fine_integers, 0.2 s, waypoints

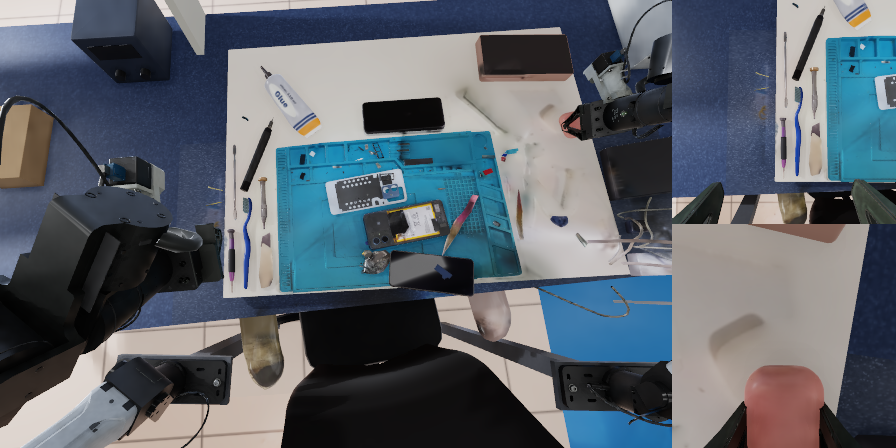R 514 -405 15, 34 8 -94, 23 -97 0, 45. L 226 309 202, 48 3 -88, 9 -100 1, 91. Camera 160 100 608, 22 1 -98, 1 -100 -1
51429,-40482,1471,-30340,-3489,-5541,4476,22555,30926,20226,-30309,-1459,-7726,9134

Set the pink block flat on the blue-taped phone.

51596,-40492,2709,-30334,-3485,-5763,0,22605,30893,20210,-30380,-1486,-7684,9220
